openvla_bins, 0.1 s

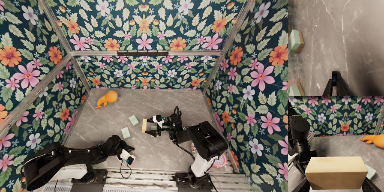R 21 194 762, -99 -1 11, 8 -73 68, 75. L -87 358 801, 69 22 68, -38 92 9, 7. Camera 853, -3 -67 -74

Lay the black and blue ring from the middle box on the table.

128 128 128 128 128 128 199 128 128 128 128 128 128 10
